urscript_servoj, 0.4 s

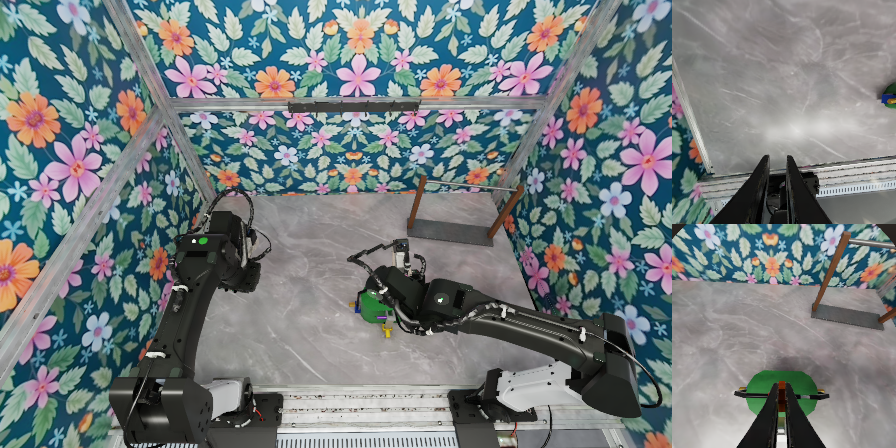R joints 62 77 64 -42 45 45, 260 -73 226, 80 2 -60, 4 -100 2, 8. L joints 0 73 73 -75 2 9, 251 294 205, 24 -4 -97, -17 -98 0, 18. Camera -114 71 888, 63 0 -78, -2 -100 -1
servoj([1.0788, 1.3469, 1.1204, -0.7310, 0.7797, 0.7851]) # right
rq_move(234) # right
servoj([-0.0084, 1.2788, 1.2711, -1.3109, 0.0432, 0.1488]) # left
rq_move(207) # left

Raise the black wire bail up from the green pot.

servoj([1.0731, 1.3258, 1.1670, -0.7166, 0.9020, 0.7815]) # right
rq_move(255) # right
